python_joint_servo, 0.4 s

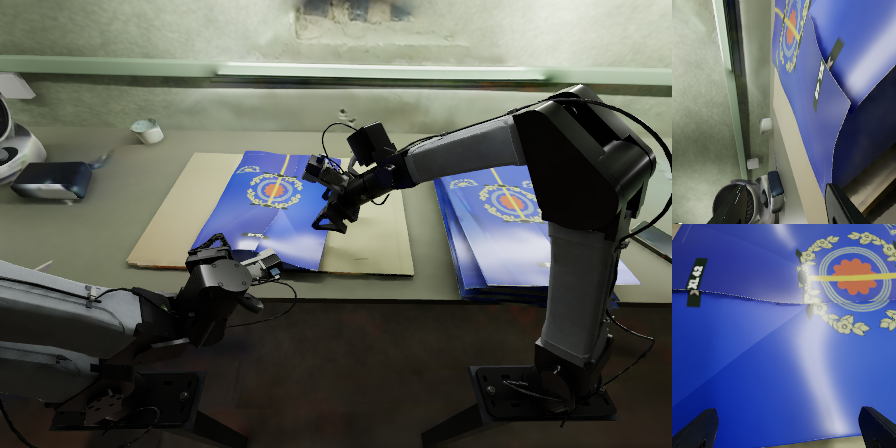R joints 36 117 75 -9 -28 -30, 358 30 59, 17 71 -68, 97 -23 0, 92. L joints -61 73 7 29 -66 54, 236 220 82, 96 16 -24, -23 -7 -97, 50. Camera -105 11 536, 66 -2 -75, -2 -100 1
right.servo_j([0.634, 2.037, 1.308, -0.159, -0.495, -0.530])
right.gripper.move(0.092)
left.servo_j([-1.067, 1.267, 0.118, 0.510, -1.155, 0.937])
left.gripper.move(0.050)

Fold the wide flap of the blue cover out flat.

left.servo_j([-1.085, 1.426, 0.057, 0.717, -1.183, 0.879])
